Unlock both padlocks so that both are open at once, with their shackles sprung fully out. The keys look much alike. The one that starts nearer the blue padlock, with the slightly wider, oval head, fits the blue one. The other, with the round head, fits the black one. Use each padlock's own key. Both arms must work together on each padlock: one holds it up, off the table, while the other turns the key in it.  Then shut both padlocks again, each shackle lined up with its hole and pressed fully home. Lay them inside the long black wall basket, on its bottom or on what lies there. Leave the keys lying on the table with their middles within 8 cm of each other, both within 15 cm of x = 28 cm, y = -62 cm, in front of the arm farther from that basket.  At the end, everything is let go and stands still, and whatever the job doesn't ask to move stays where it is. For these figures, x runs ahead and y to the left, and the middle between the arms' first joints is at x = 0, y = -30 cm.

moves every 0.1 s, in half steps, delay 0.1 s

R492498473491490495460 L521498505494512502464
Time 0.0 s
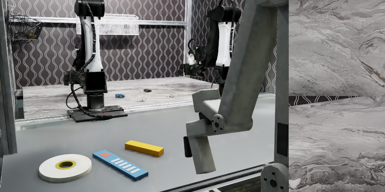C512 R562548640472533590596508526094 L415553580457542580590512542094

R485498446485480489460 L542494509488526507464
R481494424479470485460 L559488513485536510481
R475502413475464480481 L570478520484544513500
R472524406466462474490 L571478522482546514500
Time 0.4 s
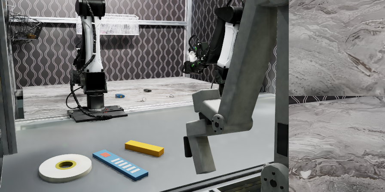C512 R561543634466536587594507533042 L420554580465547581594515532059

R472540401461462472500 L570478524482546514500
R474538401459462471500 L570478524482546515500
R477526404461462472500 L571480522481546516500
R476512406466462473500 L572480519480548514500
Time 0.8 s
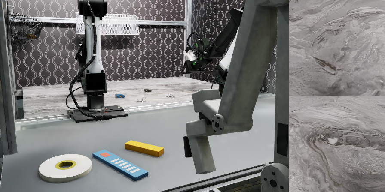C512 R557545620456551574587503549037 L430552583480553582597522509059

R479510403466462474500 L571478517480548514500
R480512400466462474500 L571476517482548514500
R483510401466462474500 L572478515482548514500
R483506401466462474500 L572480515482548514500
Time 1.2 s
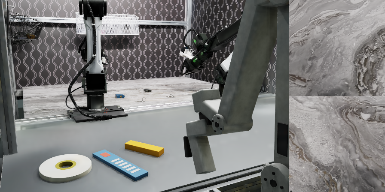C512 R553545607450566557577503564037 L441551586496561579595526485059

R485500401469464476500 L572478513482546514500
R486498403470464477500 L573480512482548514500
R487496402472466477500 L573484510479548512500
R491496405472466477500 L571492506477548513500
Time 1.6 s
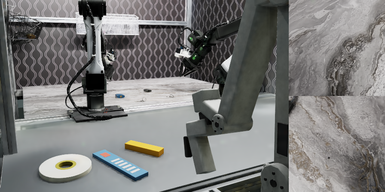C512 R549545593449578536563505578037 L451548589509567573588530462059

R491494405472466477500 L571498505475546512500
R494496408470470477500 L572498502475548512500
R493496406470470477500 L572496502477548511500
R493494406470470477500 L571494500477548511500
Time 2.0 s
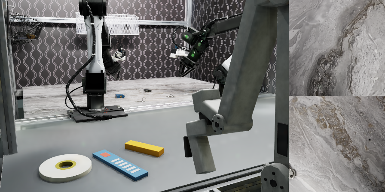C512 R545544579452586517547509588037 L462546592520575562575529441059

R491490407470472477500 L572494498477548511500
R499492436476482483500 L571494496475548512500
R504492462485494489500 L571494494475548512500
R511494483491500495500 L568496493474548510500
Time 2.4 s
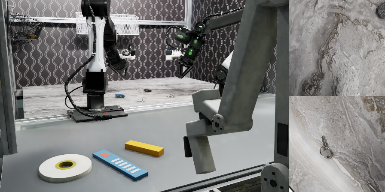C512 R543544567460591499534516593037 L472545595528582550558527423059

R509490490495502498500 L567496491474548510500
R505488491 L564498488474544510500
R505488491 L558498484476540509500
R503490492 L548498479477534507500
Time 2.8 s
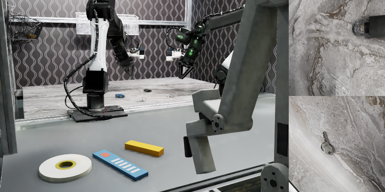C512 R543544567461592498535517592037 L483543598532588535539522411059

R503490492 L530500478483524505500
R503490492 L524500478484522504500
R503490492 L522498480484520504500
R503490492 L527496487486520503500
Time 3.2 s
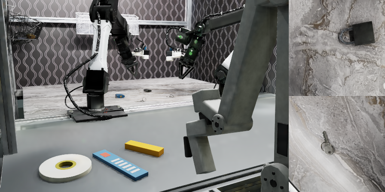C512 R544544567461592498535517592037 L487543597532591526528517406059

R502490495 L527494487487518501500
R500492496 L526496483487518501500
R501496497 L524496484487518501500
L522498485487516501500
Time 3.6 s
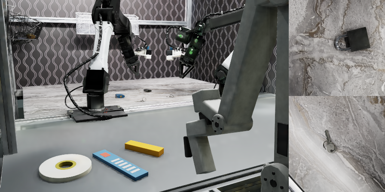C512 R544543566461592497535517592037 L490543598532592521521514403059

L518498485489512500500
L512500482491510499500
L511498483491508499500
L509498486493506498500
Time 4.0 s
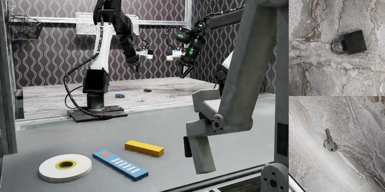C512 R544543566461592497535518592037 L491543598532593518518512402059

L510498487493506498500
L510498487495506498500
L510498487495506498500
L510498487495506498500
L510498487495506498500
L510498487495506498500
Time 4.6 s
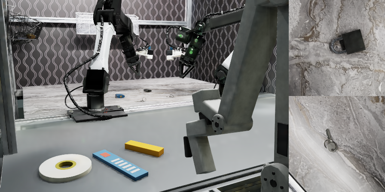C512 R544543566461592497535518592037 L491543597532593517517512402059

L509498490495504498500
L506498493
L503498497
hold
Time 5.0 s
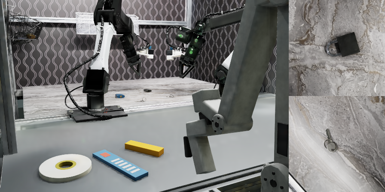C512 R544543566461592497535518592037 L492542596533593515515510402059

hold
hold
hold
L505508502501514502500
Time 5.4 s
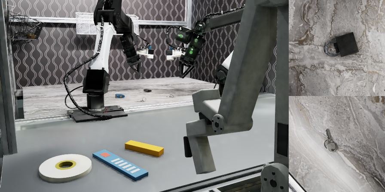C512 R544543566461592497535518592037 L492542596533593514515510402059

L508516503500528504500
L510524505500538506500
L511528500501544508500
L509526496501546508500
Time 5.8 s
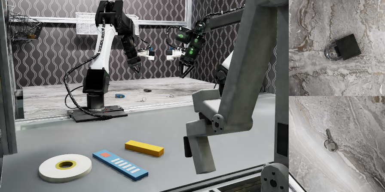C512 R544543566461592497535518592037 L494545598533594511503510401059

L509524496501548508500
L508524499501548508500
L507526497499548509500
L506528493499548509500
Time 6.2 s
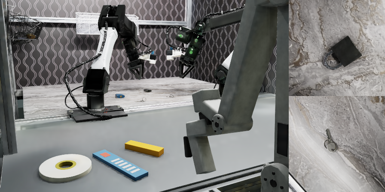C512 R544543566461592497535518592037 L496549599532595505480511403059

L506528493499548509500
L503526490497546510500
L501524491498542511500
L496522491498536511500
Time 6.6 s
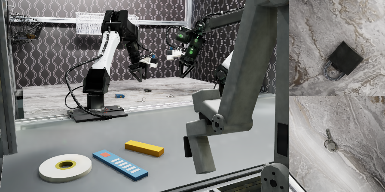C512 R544543566461592497535518592037 L498552600530595498458512410059

L496522489498532511500
L494520490498532511500
L493522492498532511500
L492518490497524510500
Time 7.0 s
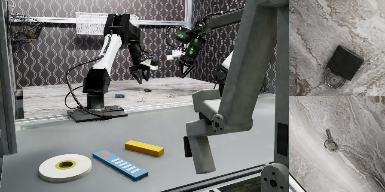C512 R544543566461592497535518592037 L500555601528596495443512418059

L489514489495514509500
L487508488495506509500
L487506490497502508500
L487506490496502506500
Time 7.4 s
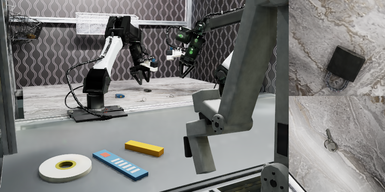C512 R544543566461592497535518592037 L500556601526596494437512423059

L489508489496500506500
L489506489496500506500
L489506489496500506500
L489506487494500507500
L489506487494500507500
L489506489496500506500
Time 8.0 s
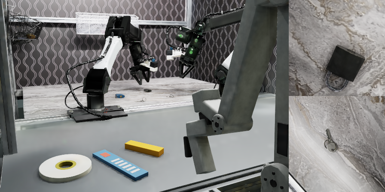C512 R544543566461592497535518592037 L500556601526596494437512424059

L490506491496500506500
L490506491496500506500
L490506491496500506500
L490506491496500506500
L490506491496500506500
L491506493496500506500
L491506495
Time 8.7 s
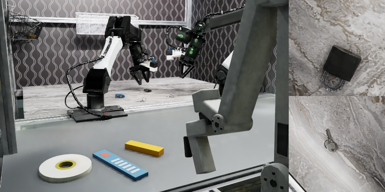C512 R544543566461592497535518592037 L499556601525597493436511424059

L494504496
L497502497
hold
hold
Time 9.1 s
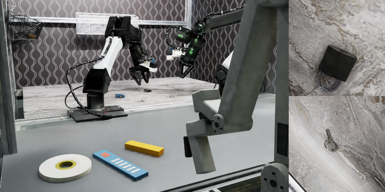C512 R544543566461592497535518592037 L499557600524597492436509424059

L512514491497504503500
L520526486493508505500
L521528483493508505500
L518528485493508503500
L511524489494506502500
L504518494
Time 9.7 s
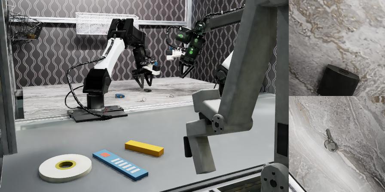C512 R544543566461592497535518592037 L503561598521597488433506426059

L500518496
L499516498
L500518500
L499524498
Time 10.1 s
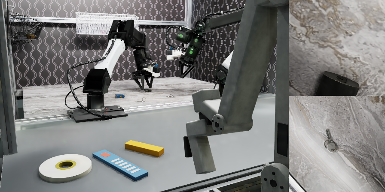C512 R544543566461592497535518592037 L503563598521597486432504427059

L499524496
L499526496
L499526498
L499524498
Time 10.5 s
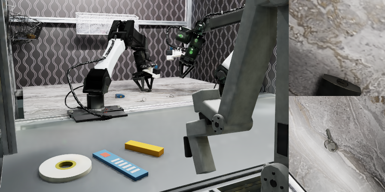C512 R544543566461592497535518592037 L503564598521597487432505427059

L499522496
L499516496
L498514494
L498512494
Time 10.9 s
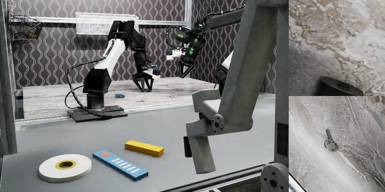C512 R544543566461592497535518592037 L503566598521597487432505427059

L498512494
L498512494
L498512494
L498512494
L498512494
L498512494
L498512494
L497512493496500501460
L497512493496500501460
L499510496498500501460
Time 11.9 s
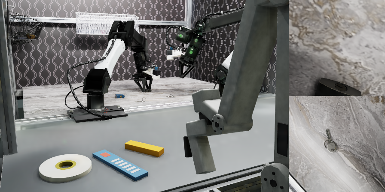C512 R544543566461592497535518592037 L503566597521597486432504427038

L499510498498500501466
L499510498498500501466
L499510498498500501466
L499510498
L499510498
L499510498
L499510498
L499500498
L499488498
L499464498502500499490
L500440500506500498490
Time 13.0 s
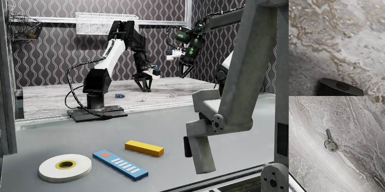C512 R544543566461592497535518592037 L503566597521597486432504427035

L503420501509494494490
L507400506512490491490
L514396509508478486490
L520396514505466479490
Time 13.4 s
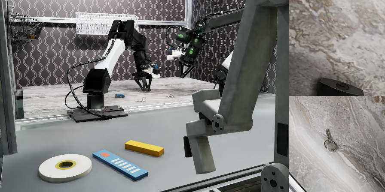C512 R544543566461592497535518592037 L502564596520597485433502426035

L527404513499456475490
L530412510494452472490
L529412514491450471490
L528412517491448471490
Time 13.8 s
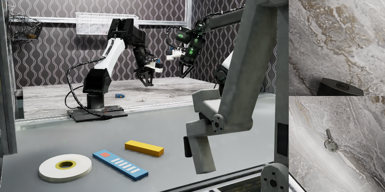C512 R544543566461592497535518592037 L506558597529595486446504416035

L527418515488448470490
L529424512484448470490
L529422514484450470490
L533418517484450470490
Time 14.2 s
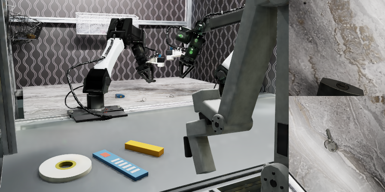C512 R544543566461592497535518592037 L509553599540591486466501406035

L533420517481452469490
L531424514479452468490
L529428514477452468490
L529434514475454469490
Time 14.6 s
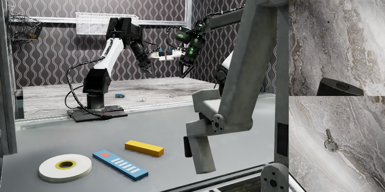C512 R544543566461592497535518592037 L513548600551585487487493401035

L530430516474456467490
L531426518476456466490
L522420513475456469490
L514416503472458472490
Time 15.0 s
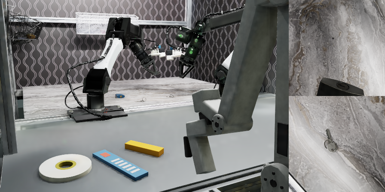C512 R544543566461592497535518592037 L516544600561578487506478403035

L504404488470458473490
L498390477471458475490
L494376472473460474490
L495366476477460475490
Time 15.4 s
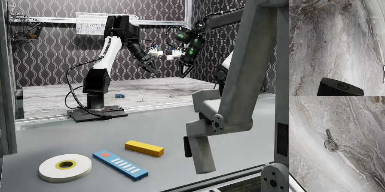C512 R544543566461592497535518592037 L515540597567573484524459412035

L495370476477460475490
L494380472473460476490
L493384471473460476490
L492386473473460476490
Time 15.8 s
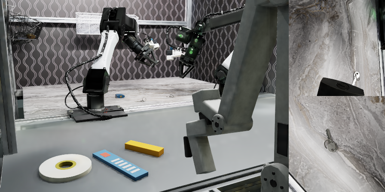C512 R544543566461592497535518592037 L513530592573567487537444426035

L491384471473460476490
L492382473475462475490
R492510497499490492500 L491384471473462476490
R483520496500482483500 L490386469473462476490
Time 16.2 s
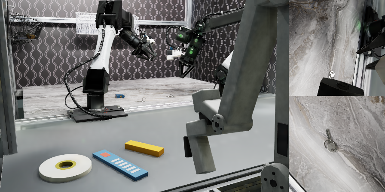C512 R544543566461592497535518592037 L511520588578562490547431445035

R476528494499472475500 L489388468473462476490
R474536493502468471500 L489390468473462476490
R476534494504466473500 L489390468473462476490
R477528496505466474500 L490390469473462476490
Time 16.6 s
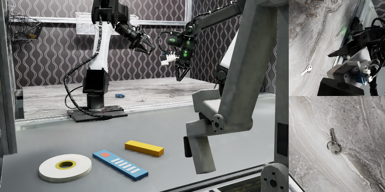C512 R540548564475596490527517595037 L509511582582557494553422467035

R478530498505466474500 L489392468473462476490
R481534497504466471500 L489394468473462476490
R489534494504466471500 L489398468474464478490
R496530495502468473500 L491404471479468478490
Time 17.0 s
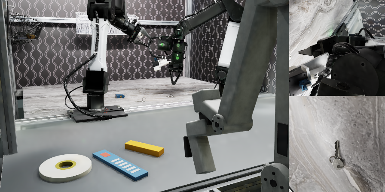C512 R534552564488599488513513598037 L507502578585553501553416492035

R502524495501472476500 L493414477484474481490
R511516496501480480500 L495430483491482482490
R517512495500486485500 L497436486495486483490
R522508496501492487500 L495440487498488484490
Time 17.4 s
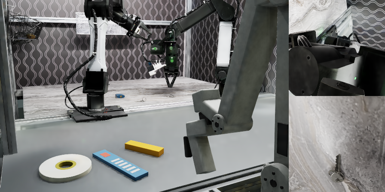C512 R531555564496599488504512599037 L506496575586551505550414509035

R522508496500494489500 L494438485500488485490
R519508495500494489500 L495434483502488484490
R519508495500494489500 L495434483502490484490
R519508495500494489500 L495434483502490484490
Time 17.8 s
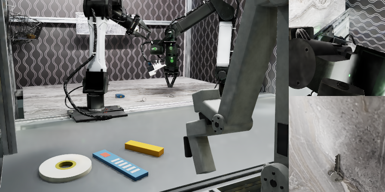C512 R531555564496599488503512599037 L505494573586550507548414518035

R519508495500494489500 L497438486505492485490
R519508495500494489500 L497444488508494486490
R519508495500494489500 L500446489510498487490
R517506495498496490500 L499450492513498489490
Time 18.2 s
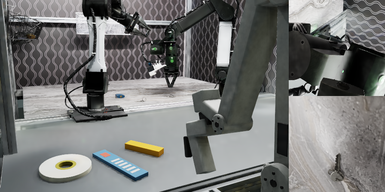C512 R531555564498599489502511599037 L504492573586549509546415524035

R514504497500498494500 L499452492513500489490
R508502499 L499452492515500488490
R504502500 L499452492515500488490
R504502500 L501452491515500488490
